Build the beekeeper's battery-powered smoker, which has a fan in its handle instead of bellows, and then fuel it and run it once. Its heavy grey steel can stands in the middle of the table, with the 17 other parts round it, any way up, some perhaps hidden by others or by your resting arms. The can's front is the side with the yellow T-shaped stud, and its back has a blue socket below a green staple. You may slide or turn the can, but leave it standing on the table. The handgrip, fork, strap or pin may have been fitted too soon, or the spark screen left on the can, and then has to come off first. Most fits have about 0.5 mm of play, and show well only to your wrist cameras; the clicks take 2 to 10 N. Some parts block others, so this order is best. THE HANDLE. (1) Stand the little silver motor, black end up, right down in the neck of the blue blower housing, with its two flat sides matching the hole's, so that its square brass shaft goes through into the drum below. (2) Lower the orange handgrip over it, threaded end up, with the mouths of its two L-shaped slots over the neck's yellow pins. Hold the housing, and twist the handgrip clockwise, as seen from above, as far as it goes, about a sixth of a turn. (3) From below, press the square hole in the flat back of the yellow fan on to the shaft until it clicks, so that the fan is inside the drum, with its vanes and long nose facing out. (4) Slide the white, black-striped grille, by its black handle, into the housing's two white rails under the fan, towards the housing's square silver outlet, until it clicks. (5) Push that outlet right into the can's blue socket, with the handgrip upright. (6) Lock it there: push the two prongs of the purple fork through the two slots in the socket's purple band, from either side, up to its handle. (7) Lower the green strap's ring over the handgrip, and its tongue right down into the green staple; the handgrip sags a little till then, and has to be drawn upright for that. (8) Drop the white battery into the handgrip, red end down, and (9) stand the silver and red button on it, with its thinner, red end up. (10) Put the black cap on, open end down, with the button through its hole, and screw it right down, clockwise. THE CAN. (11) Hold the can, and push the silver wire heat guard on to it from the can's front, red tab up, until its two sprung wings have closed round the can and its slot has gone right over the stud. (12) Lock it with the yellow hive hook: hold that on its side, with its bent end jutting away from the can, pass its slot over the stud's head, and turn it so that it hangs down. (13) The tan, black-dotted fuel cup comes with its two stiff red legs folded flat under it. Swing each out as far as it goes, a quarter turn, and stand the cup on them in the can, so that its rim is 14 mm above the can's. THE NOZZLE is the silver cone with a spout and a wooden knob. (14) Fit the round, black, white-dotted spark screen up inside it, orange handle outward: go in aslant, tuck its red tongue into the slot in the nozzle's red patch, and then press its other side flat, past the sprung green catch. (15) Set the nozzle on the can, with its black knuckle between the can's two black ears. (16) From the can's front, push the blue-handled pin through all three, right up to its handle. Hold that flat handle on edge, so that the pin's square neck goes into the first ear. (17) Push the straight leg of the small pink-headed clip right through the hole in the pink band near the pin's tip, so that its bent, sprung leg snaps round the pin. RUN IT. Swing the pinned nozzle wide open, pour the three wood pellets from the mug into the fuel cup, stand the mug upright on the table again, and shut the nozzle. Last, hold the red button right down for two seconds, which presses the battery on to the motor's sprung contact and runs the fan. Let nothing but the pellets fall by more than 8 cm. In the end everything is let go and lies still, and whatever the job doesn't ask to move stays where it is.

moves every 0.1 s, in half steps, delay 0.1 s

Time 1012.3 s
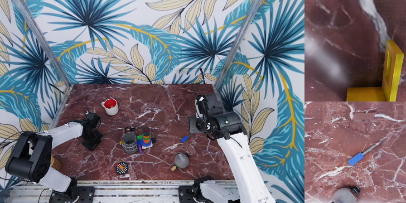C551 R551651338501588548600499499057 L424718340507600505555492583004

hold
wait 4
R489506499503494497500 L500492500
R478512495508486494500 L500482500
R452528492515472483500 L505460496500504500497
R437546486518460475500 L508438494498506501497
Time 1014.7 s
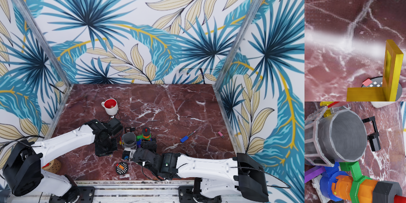C551 R489682327466559573514426566057 L448701321502600494596499528004

R448530493519466479500 L510486512508500501497
R458532493516470482500 L508486509507500502497
R465532492512474483500 L508488509506500501497
R477528493507478487500 L508488509506500501497
R484524493505484491500 L506488511506500501497
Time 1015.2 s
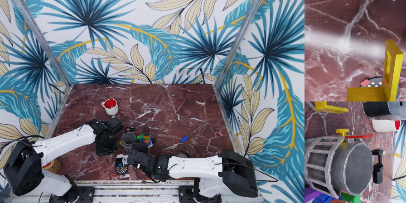C551 R479685327457554572493418557057 L448701322502600495596499527004

R492522493504488492500 L506488511506500501497
R498524494502492493500 L506488511506500501497
R502526493499494493500 L508488509506500501497
R505528493498496491500 L506488511506500501497
R505528493497496493500 L505490509506500501497
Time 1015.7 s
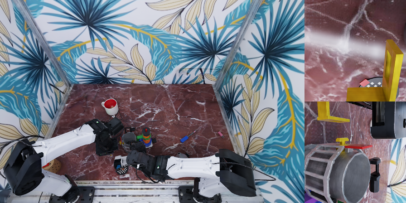C551 R477685327455552572490417554057 L449700322502600495596499527004

R505528493497496493500 L505490506
R506526495497496493500 L505492506
R506526495497496493500 L505492506
R506526495498496491500 L504492505
R507526497498498491500 L504492505
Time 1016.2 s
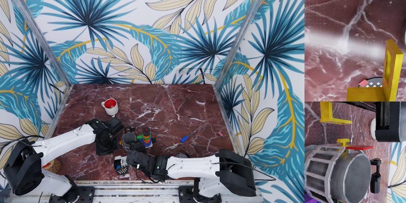C551 R476685327454553572489417554057 L449700322503600496596499527004

R507526497499498493500 L504492505
R507526497498498494500 L504492505
R507526497499498493500 L505492506
R507526497498498491500 L504492505
R507526497498498491500 L501494504
R507526497498498491500 L500496503
R507526497498498491500 L500496503
R507526497498498491500 L500496503
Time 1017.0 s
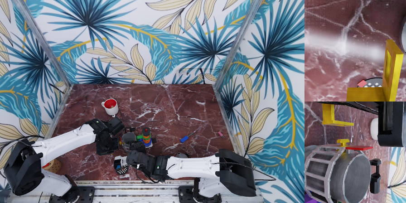C551 R476685327454553572489417554057 L449700323502600497596498526004

R507524497498498494500 L501496502
R507518497 L501496502
R503510497
hold
hold
